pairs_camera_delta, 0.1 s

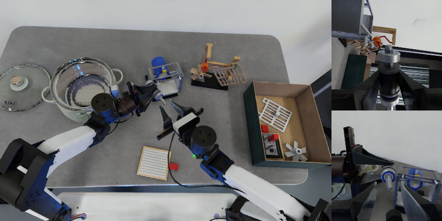R 3 -13 695, -55 -70 45, 84 -47 29, 33. L -39 -70 734, 82 -50 29, -3 -53 -85, 26. Camera 852, 6 -42 -90

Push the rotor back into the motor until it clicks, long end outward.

R: position x=-7 y=-10 z=+6 rotation rx=+0.4 ry=+0.1 rz=-0.3 grip=+1 | L: position x=+0 y=+0 z=+0 rotation rx=+0.0 ry=+0.0 rz=-0.1 grip=-26
